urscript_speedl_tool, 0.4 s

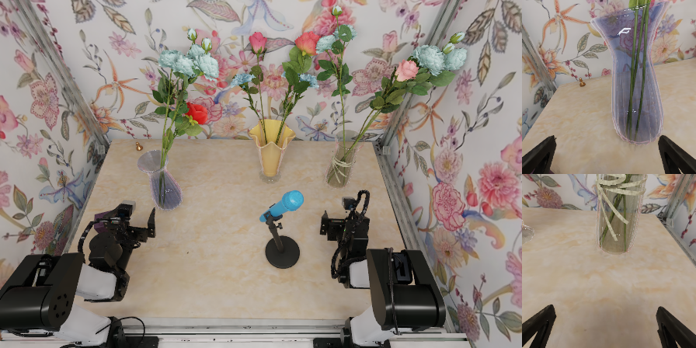R 259 803 489, 8 34 94, 100 -5 -7, 94. L -371 756 474, 3 8 100, 98 20 -4, 94. Camera 879, 0 78 63, 100 0 0

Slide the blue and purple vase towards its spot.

speedl(in_tool([-0.001, -0.035, -0.095, -0.05, -0.07, 0.04]), a=5) # right
rq_move(0) # right
speedl(in_tool([0.019, 0.012, 0.011, 0.00, 0.03, -0.06]), a=5) # left
rq_move(0) # left
